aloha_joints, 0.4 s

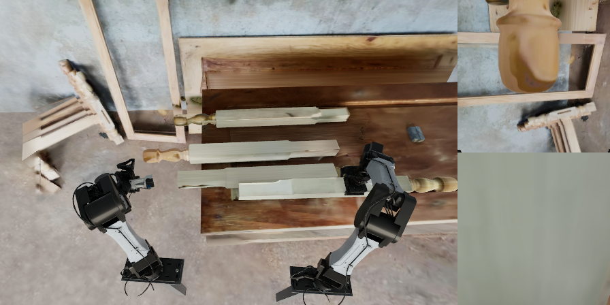R joints -22 106 79 -55 -4 62, 348 -428 91, 15 2 -99, -98 -10 -15, 66. L joints 37 107 30 51 38 103, 377 457 69, 94 -6 -35, -35 -3 -94, 94. Camera -140 39 999, 56 2 -83, 6 -100 2
[0.653, 1.871, 0.518, 0.897, 0.669, 1.801, 0.99, -0.387, 1.847, 1.380, -0.968, -0.074, 1.085, 0.69]

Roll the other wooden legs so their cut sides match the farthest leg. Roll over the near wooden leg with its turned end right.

[0.653, 1.871, 0.517, 0.897, 0.669, 1.801, 1.00, -0.412, 1.802, 1.199, -0.731, -0.138, 1.061, 0.26]
